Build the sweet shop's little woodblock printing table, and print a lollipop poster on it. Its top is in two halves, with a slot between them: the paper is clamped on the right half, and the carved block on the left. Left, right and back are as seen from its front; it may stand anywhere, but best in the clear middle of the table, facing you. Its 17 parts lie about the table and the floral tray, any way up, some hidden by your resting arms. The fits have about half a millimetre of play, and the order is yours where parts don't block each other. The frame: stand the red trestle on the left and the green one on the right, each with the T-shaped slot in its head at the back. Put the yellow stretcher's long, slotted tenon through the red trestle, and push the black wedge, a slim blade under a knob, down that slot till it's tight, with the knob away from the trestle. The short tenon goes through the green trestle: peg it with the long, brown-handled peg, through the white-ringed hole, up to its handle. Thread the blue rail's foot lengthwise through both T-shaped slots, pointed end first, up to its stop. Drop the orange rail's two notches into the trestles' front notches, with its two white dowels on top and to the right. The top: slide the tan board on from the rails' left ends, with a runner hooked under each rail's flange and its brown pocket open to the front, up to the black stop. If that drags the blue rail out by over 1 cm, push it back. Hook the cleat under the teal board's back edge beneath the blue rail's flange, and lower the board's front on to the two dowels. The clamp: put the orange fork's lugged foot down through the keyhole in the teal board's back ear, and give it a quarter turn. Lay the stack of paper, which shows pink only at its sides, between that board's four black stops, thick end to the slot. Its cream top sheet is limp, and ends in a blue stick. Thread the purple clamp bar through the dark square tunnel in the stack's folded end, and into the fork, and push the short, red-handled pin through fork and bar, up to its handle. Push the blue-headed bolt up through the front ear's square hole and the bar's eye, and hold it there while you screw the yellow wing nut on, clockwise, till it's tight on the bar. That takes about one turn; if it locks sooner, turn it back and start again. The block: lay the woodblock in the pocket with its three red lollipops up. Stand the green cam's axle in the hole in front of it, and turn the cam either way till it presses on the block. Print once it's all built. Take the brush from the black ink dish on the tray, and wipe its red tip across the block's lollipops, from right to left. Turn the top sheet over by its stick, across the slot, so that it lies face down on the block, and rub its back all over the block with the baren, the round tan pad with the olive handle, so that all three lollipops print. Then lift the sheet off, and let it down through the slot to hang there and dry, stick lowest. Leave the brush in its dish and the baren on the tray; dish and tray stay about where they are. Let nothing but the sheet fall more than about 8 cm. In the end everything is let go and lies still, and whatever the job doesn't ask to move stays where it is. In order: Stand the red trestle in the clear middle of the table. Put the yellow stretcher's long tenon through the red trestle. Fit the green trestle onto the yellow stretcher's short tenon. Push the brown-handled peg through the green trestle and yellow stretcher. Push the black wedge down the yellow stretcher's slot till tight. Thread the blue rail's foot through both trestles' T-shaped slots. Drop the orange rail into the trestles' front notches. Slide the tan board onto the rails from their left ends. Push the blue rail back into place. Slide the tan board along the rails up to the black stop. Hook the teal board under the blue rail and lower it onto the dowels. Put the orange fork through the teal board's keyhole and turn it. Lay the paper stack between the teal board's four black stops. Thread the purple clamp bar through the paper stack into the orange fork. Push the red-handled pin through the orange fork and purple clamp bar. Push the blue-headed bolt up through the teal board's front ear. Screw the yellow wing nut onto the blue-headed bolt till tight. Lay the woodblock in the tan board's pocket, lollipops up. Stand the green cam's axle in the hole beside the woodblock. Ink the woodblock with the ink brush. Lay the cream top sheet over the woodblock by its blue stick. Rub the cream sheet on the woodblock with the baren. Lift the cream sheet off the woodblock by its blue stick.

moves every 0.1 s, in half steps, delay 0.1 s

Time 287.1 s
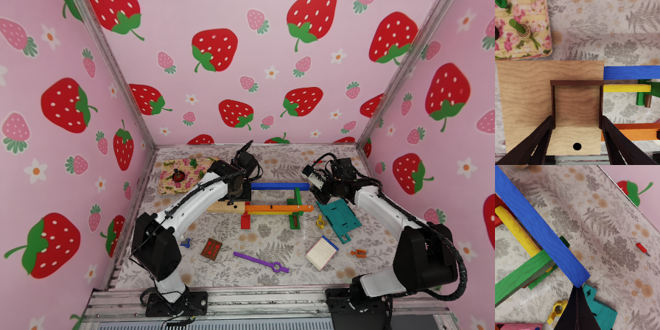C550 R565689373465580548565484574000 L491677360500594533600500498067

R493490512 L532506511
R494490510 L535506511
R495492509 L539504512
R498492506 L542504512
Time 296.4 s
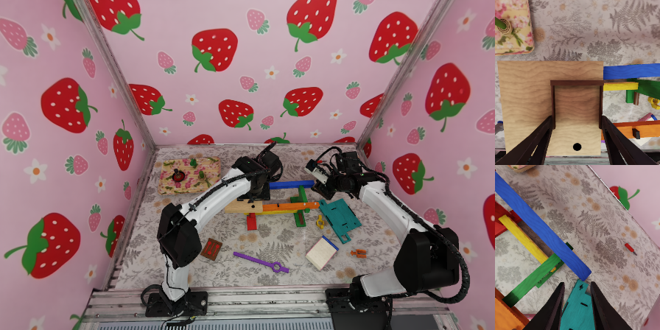C550 R570678377467579552562477575040 L506677359500595531600500501067

R482512485472438505500 L511506515504498498490
R475524471466434506500 L511506515504496498490
R471516466465432507500 L510506513
R473510461467432509500 L508506512
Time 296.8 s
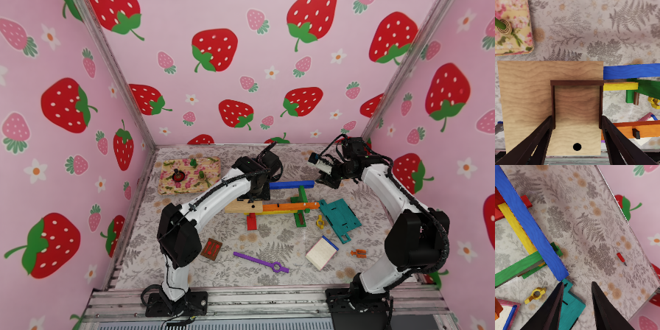C550 R573679383462584538542479588041 L506677359500595531600500501067

R472508458465434510500 L509506511
R473508454464438512500 L509506511
R473508448466448513500 L508506512
R473506448466452513500 L507506511
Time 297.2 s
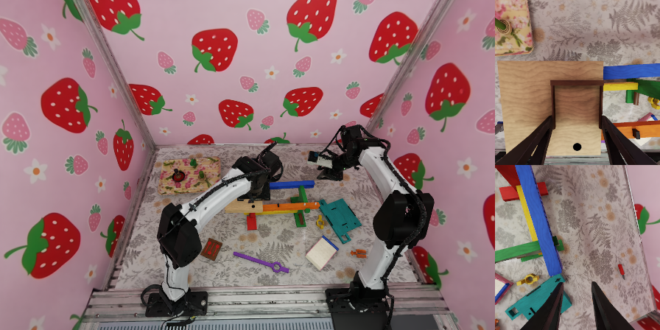C550 R574679387458588522516483597041 L506677360500595531600500501067

R476504448464452514500 L505504509
R475504453466458516500 L505504509
R474506447467470517500 L504504508
R471506439469482518500 L504504508
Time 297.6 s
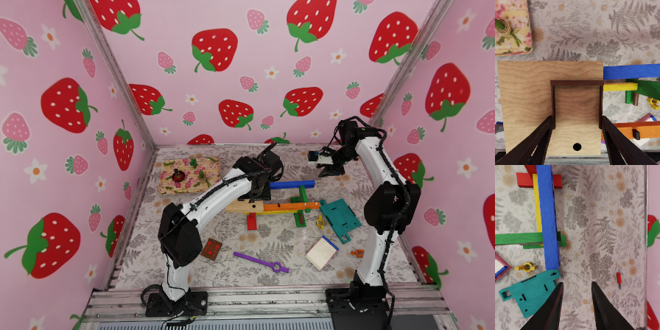C550 R575679388459590510498488599041 L507677360500595531600500501067

R470500443472490518500 L502504507
R469498453476494519500 L502502507
R469498456476496519500 L500502506
R471498463480496517500 L499502504
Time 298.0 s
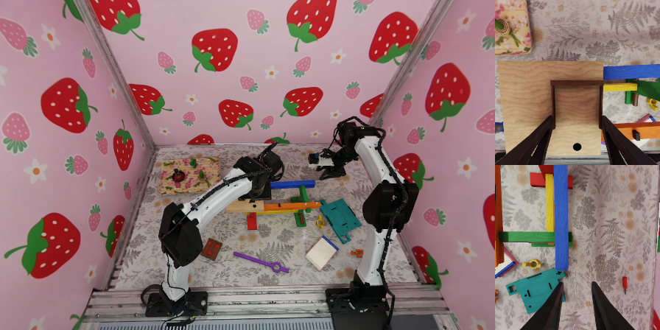C550 R574679384457590504494492600041 L508678360500595531600499502067

R476498469483498514500 L497500503
R482498477488498511500 L496500502
R489496485491500508500 L496500502
R494498492495500503500 L496500502
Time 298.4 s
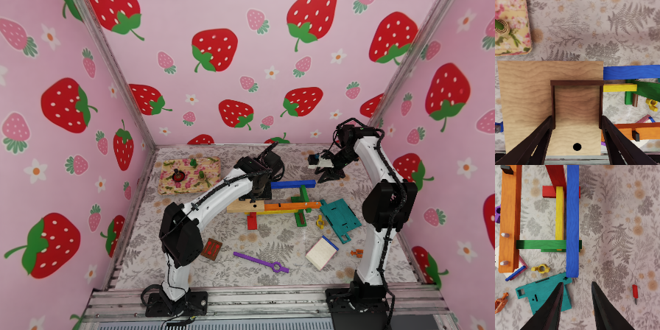C550 R572679381452588498494499600041 L508678360500595532600499502067

L496500502
L496500502
L496500502
L496500502
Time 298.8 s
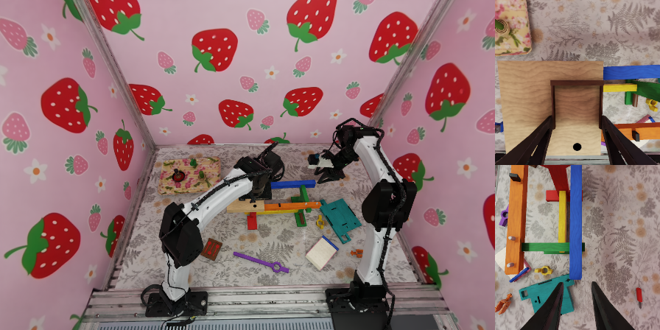C550 R571679380451587497494500600041 L508678360500595532600499502067

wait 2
R490514499 L498500499503500500490
R481524497502502501500 L497502497504498501490
R481526497 L497502497
R479520498 L495502496
R479504503510502501500 L495502496
R480502502510502501500 L495502496503496500490
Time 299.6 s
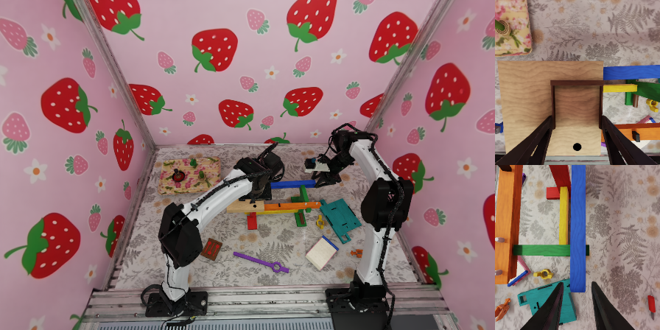C550 R569687379451587493494504600041 L507678360500594533600499502067

R480496502512502502500 L495502493
R486488504512502502500 L495502493
R487488502512502502500 L496502492502496501490
R486490504510502501500 L495500491
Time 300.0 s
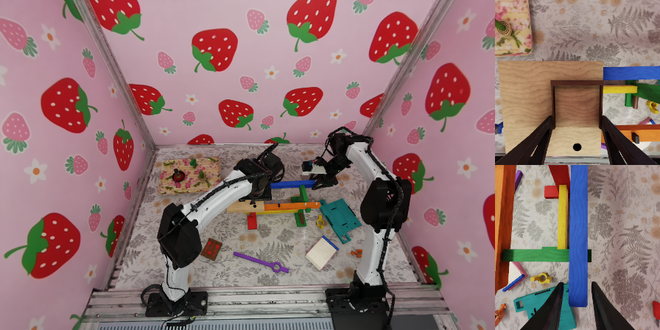C550 R568689379451587494494503600041 L507678360500594534600499503067

R484494500509502502500 L495500491502496501490
R484492500509502502500 L493500489
R487488500509502502500 L493500489
R490482502509502502500 L493500489
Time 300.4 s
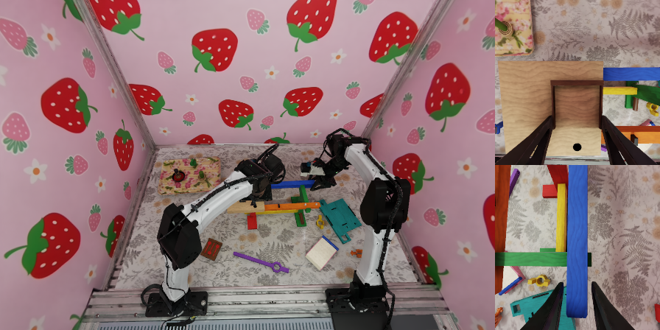C550 R566691379451587494494504600041 L507678360499593536600499505067

R492478501509500502500 L493498489
R493478499509500502500 L493498489
R493478499509500502500 L493498489
R493478499509500502500 L495498491
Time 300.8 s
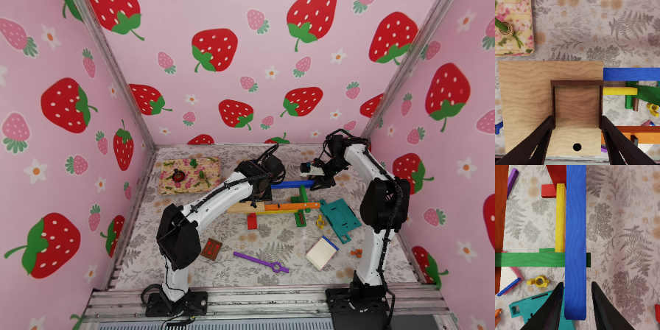C550 R566691379451587495494503600041 L507679360499593536600499505067

R493480499507500501500 L495498491
R494490500 L495498491
L496498492
R500506500 L495498493
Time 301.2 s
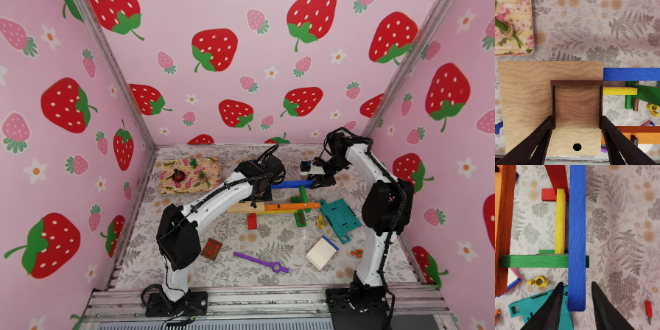C550 R565688379451587498494499600041 L507679360499593536600499505067

R501506498 L497498495
R501504498 L497498495
L497498495
L497498495
